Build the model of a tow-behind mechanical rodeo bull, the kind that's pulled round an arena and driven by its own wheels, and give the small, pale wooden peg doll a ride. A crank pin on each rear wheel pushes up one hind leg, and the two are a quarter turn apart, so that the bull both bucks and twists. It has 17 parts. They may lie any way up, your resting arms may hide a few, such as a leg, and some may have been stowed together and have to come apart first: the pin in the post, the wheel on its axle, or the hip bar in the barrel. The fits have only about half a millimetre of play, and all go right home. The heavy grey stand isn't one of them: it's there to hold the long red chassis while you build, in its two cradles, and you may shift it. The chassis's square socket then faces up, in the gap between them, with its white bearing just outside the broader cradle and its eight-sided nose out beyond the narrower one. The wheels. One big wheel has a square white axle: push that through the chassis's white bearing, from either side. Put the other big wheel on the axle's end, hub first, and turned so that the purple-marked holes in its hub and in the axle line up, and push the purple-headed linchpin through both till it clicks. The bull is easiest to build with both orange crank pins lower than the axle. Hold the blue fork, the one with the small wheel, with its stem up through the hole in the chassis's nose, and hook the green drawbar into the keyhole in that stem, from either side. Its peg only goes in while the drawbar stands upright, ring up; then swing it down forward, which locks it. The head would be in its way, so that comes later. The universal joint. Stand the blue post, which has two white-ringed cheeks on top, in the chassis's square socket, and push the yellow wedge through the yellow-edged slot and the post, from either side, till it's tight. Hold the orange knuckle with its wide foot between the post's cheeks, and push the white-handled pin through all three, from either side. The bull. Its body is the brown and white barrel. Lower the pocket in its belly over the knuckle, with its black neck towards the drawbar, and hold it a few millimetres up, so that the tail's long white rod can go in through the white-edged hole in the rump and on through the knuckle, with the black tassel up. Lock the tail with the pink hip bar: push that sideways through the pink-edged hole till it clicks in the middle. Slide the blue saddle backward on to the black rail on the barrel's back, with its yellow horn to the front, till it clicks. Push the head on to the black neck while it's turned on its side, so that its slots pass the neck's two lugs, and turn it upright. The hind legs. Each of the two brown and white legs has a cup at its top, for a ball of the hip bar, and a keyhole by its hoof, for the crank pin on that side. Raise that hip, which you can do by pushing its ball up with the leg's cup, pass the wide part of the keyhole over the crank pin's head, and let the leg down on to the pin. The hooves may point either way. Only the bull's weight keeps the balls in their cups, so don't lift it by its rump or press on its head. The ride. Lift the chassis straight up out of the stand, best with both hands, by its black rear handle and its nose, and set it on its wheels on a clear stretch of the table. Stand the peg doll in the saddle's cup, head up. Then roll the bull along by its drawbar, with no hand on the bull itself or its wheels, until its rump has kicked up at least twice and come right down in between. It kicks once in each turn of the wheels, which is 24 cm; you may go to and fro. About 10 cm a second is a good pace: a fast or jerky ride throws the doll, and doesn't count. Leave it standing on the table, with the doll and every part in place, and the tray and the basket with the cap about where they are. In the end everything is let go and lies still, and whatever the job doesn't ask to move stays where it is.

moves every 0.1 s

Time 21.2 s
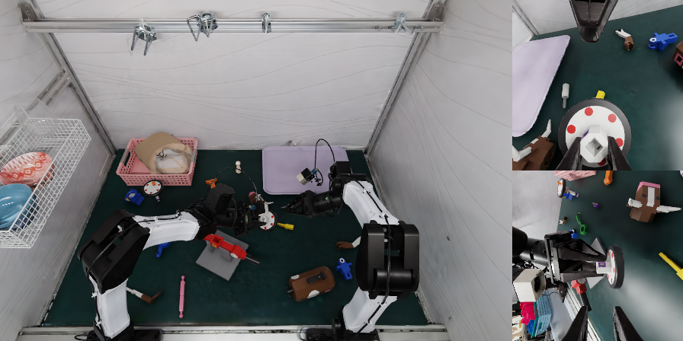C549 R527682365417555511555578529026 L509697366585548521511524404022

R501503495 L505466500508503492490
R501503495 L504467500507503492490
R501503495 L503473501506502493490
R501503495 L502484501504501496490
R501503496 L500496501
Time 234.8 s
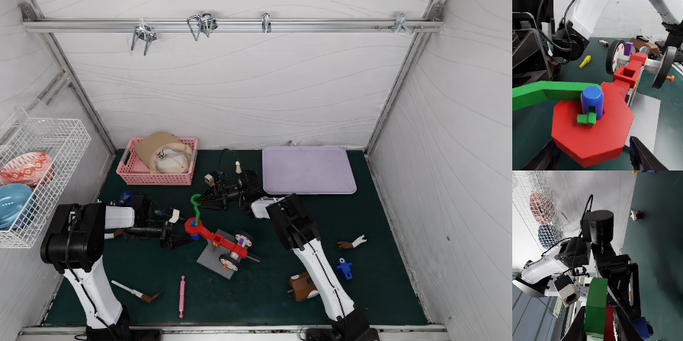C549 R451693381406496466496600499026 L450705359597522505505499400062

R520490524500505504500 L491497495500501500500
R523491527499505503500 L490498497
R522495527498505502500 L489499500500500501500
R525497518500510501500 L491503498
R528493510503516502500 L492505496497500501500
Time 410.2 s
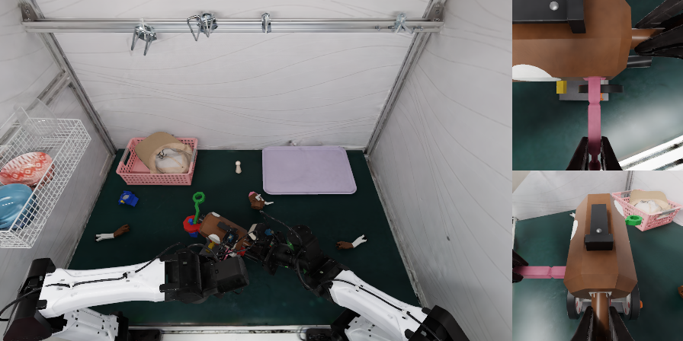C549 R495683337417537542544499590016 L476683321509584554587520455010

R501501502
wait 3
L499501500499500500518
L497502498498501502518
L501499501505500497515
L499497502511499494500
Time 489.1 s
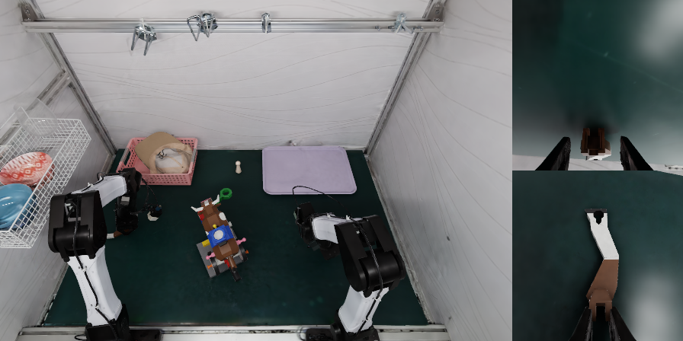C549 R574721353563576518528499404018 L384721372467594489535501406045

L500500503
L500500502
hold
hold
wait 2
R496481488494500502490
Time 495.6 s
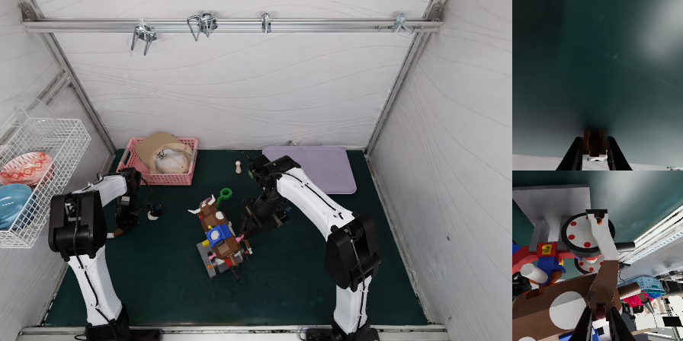C549 R493677341449579467546494412018 L383721372467594490535502406021

hold
hold
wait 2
R498500501501500502490
R496500503502500504490
R498501502501500504490
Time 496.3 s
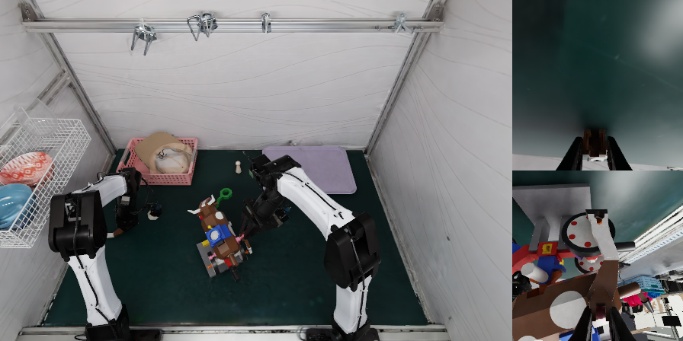C549 R493677341448579467547494412018 L383721373467594490535502407021

R499502500
R500502500
R499502499
hold
R499502499
R499502499
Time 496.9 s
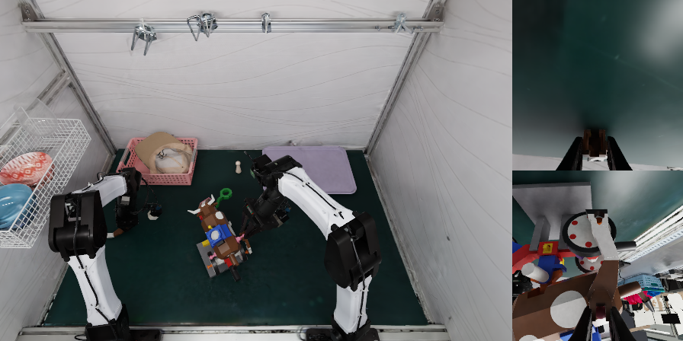C549 R493677342447578467547494412018 L383721373467594490535502407021

hold
hold
R500497500
R500496499
R500496499
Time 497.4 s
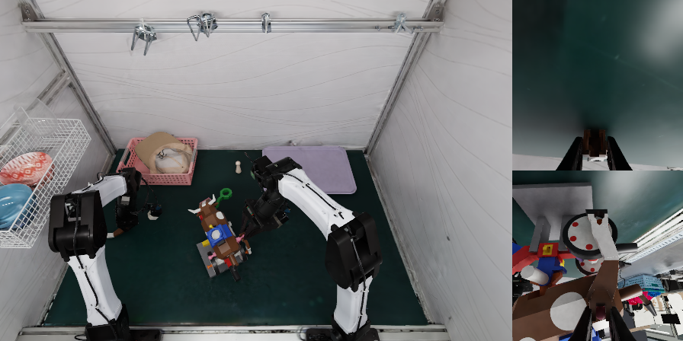C549 R493678342446578467547495412018 L383721373467594490535503407021

R500497499
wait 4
R500501500499501498490
R500500500498502498490
R500500500498502498490
R501501501498503498490
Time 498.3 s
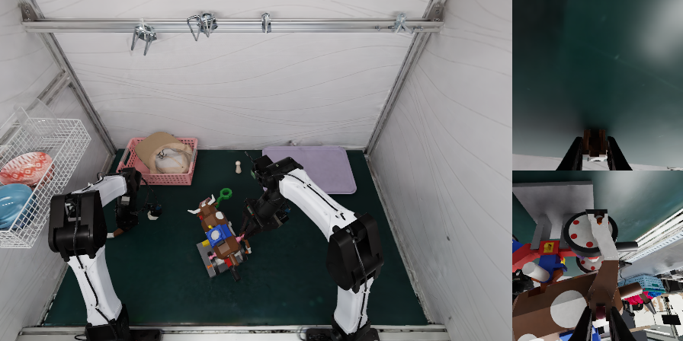C549 R493677341446578468546496411018 L383721373467594490535503407021

R500501500498502498490
R499501500498502498490
hold
R499501500
hold
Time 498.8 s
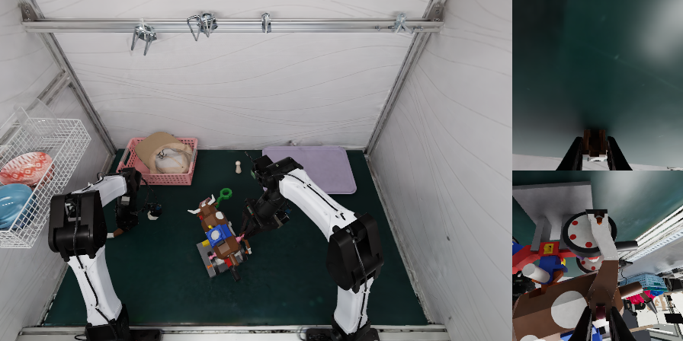C549 R493677341446578468545494411018 L383721373467594490535503407021

R498501499
R498501500
R498501500
R498501500
hold
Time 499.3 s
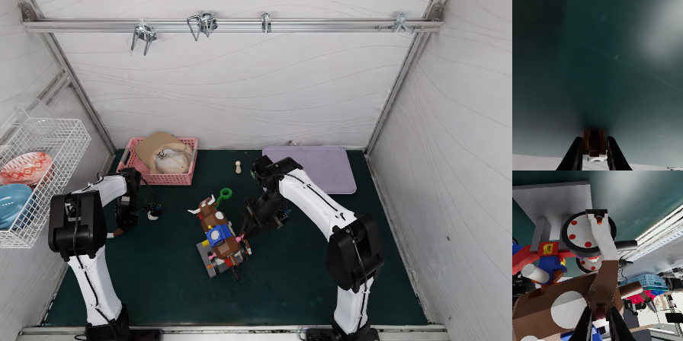C549 R493677341446578468544494411018 L383721373467594490535503407021

hold
hold
hold
hold
hold
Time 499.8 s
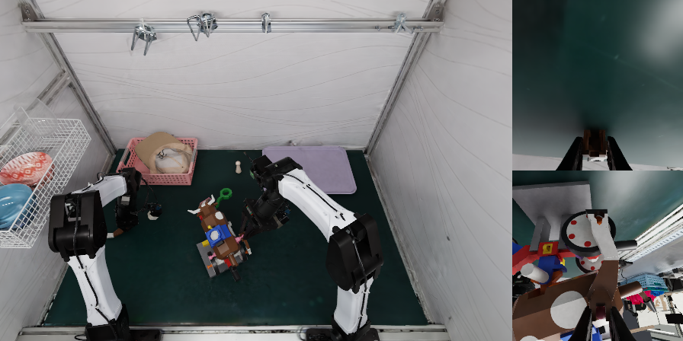C549 R493677341446578468544494411018 L383721372467594490535502406021

hold
R499502501
R500502501
R500503501
R500503501501500501490
R500503501
R500503501501500502490
R500503500501500503490
R500503500502500503490
R501502500502500504490
R500499499501500505490
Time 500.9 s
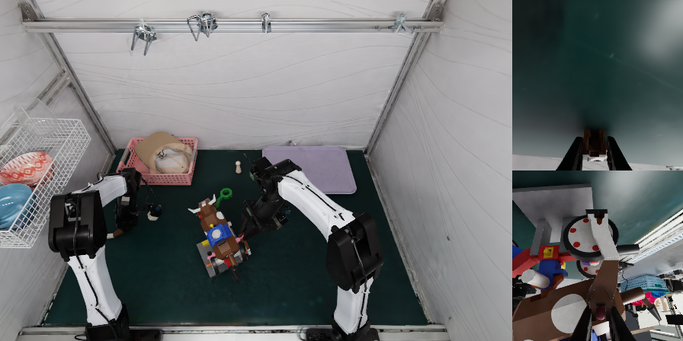C549 R492679342446578469544495411018 L383721372467594489535502406021

R500496498500500505490
R500495498499500505490
R500495497498500505490
R499495497498499505490
R499495497498499504490
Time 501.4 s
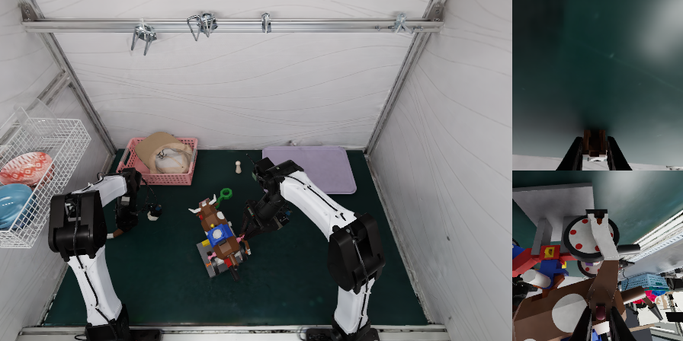C549 R493679342444577469544495410018 L383721372467594489535502406021

R498495497499499503490
R498496497
R499497498
hold
R502500501
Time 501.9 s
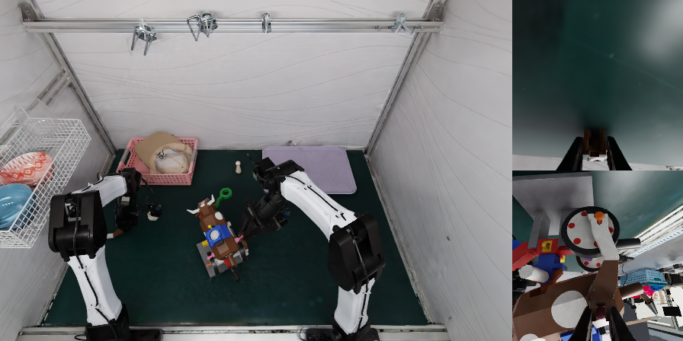C549 R492678341441574467545496411018 L383721372467594489535502406021

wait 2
R502500500
hold
R502501501
R502501501
R502501501
R501501501
R501501501
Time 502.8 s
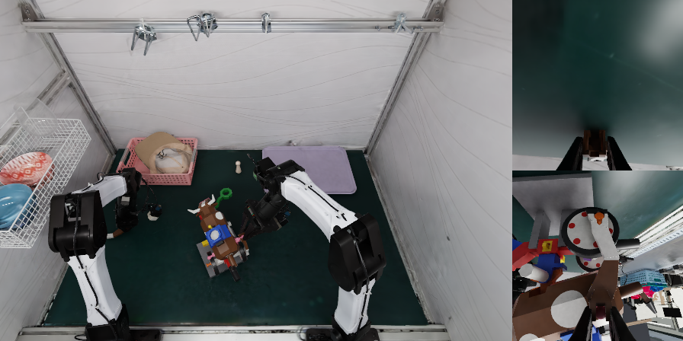C549 R492678341441574467545496411018 L383721372467594489535502406021

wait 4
R500500500499500501490
R500500500498500502490
R500500500498500504490
R499500499497500505490
R499500499497500505490
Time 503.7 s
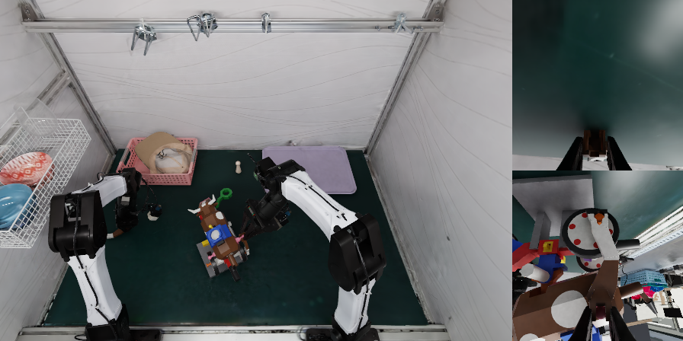C549 R493678341441574467544496410018 L383721372467594489535502406021

R499500499496500506490
R499501498497500505490
R498501498497499505490
R498501498497499505490
R497501498498499504490
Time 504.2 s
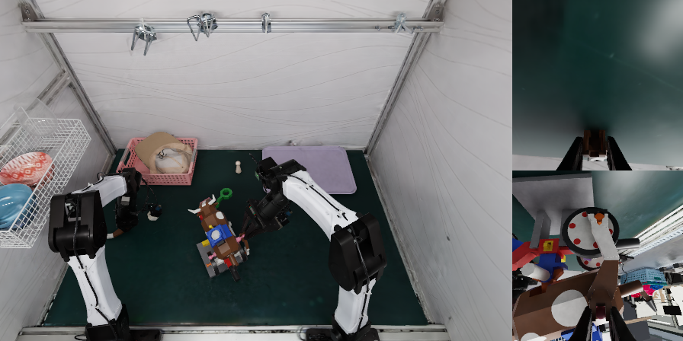C549 R493678341440573467544496410018 L383721372467594489535502406021

R497501498497500504490
R497501498498500503490
R498501499
hold
hold
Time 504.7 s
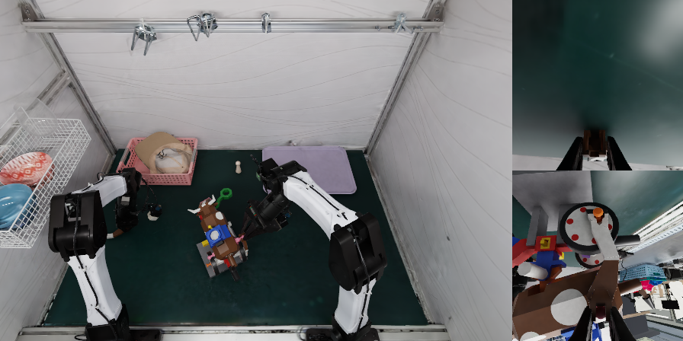C549 R493678341438570465544495411018 L383721372467594489535502406021

hold
R500503500
R500504500501500500490
R500505500
R500505500
R500505499
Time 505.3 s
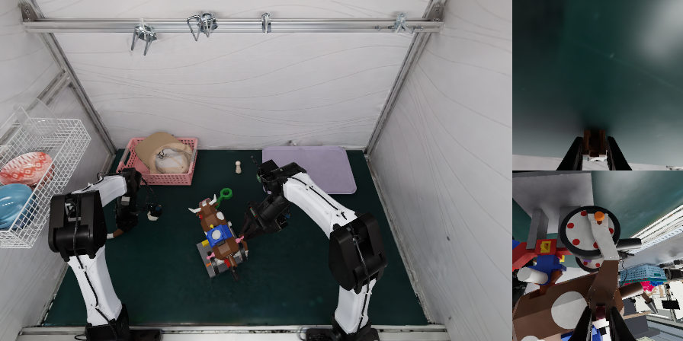C549 R493680341437570466544496410018 L383721372467594489535502406021

R500504499
R500504499
R500503500
hold
hold
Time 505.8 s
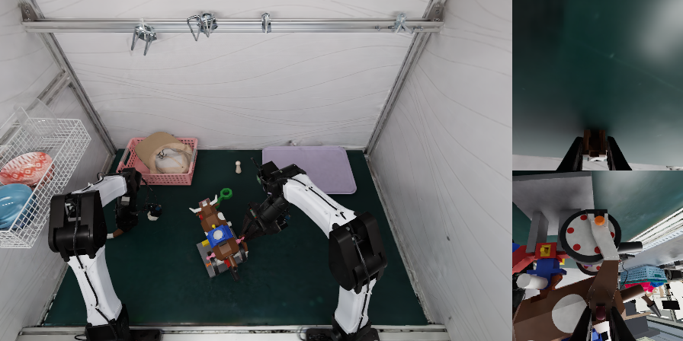C549 R493681341437570466544496410018 L383721372467594489535502406021

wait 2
R501500500501500500516
R501500500501500500516
R501500500501500500514
R502500499
R503500499
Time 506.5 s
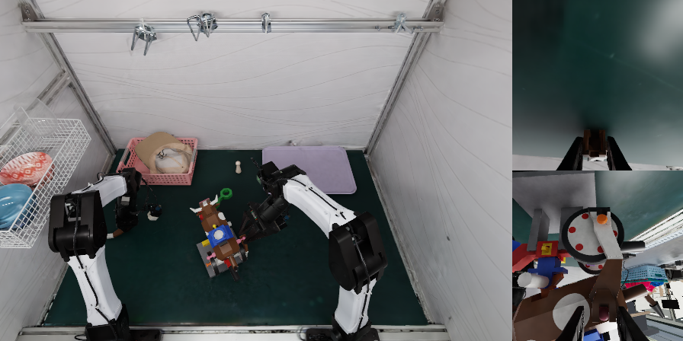C549 R492681341436569466544497410033 L383721372467594489535502406021

R503500499
R503500497499500498500 L504490495498499500490
R503500495496500497500 L508481490495499500490
R511495496496499497500 L513471488496499498490
R518489497496498496500 L516463487497499497490
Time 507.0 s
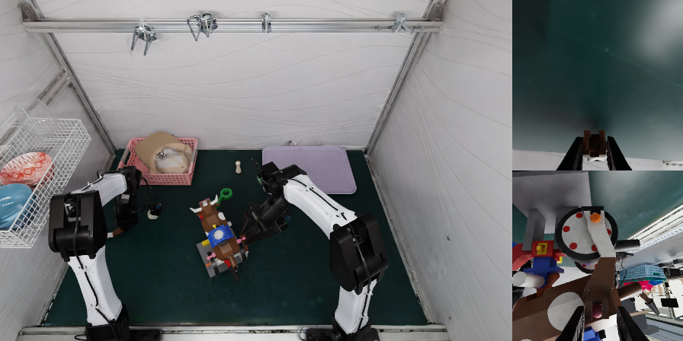C549 R493680340437569464545495411033 L384718372467594488536501407021

R522483505500496496500 L529462487505501490490
R525479514503496496500 L539465489513503483490
R522491530513491493500 L550468481518505475490
R518507543522487490500 L557473476520506471490
R514518556529483488513 L560475472519506469490
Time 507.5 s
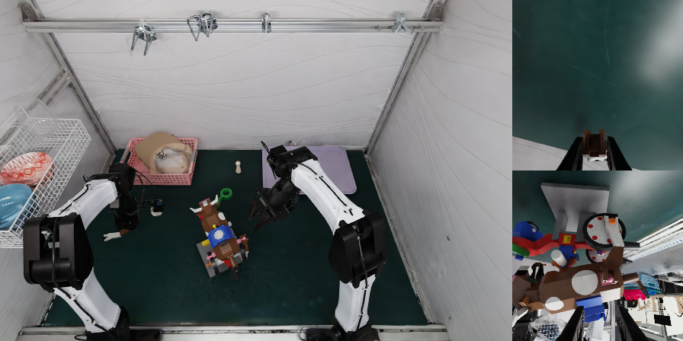C549 R499672349441576473552509415036 L398704365489599508534511407021

R513521564534481487513 L562476470519506469490
R512518571537480488507 L561476469518506469490
R511515574539480488500 L561475467517506470490
R511514575540480488500 L560473468517505469490
R510513577540481488500 L559473468517504469490
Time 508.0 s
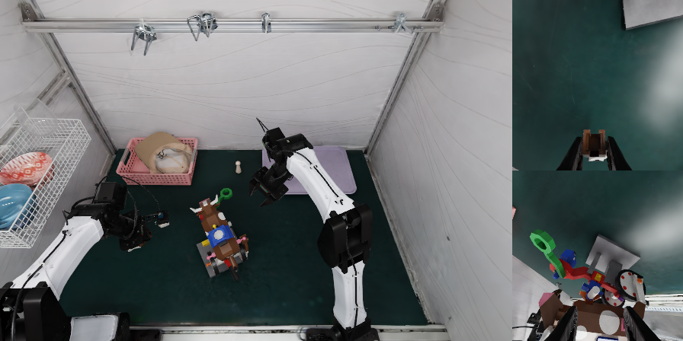C549 R502675370453588496570534437045 L417695351520594529532522408021

R509512578540481488500 L558473468516503469490
R507510581541481489500 L557473469516503469490
R504509582543481489500 L555480474512497472490
R500509583545482488500 L551488478508491475490
R491515580546483486500 L550495483503486478490
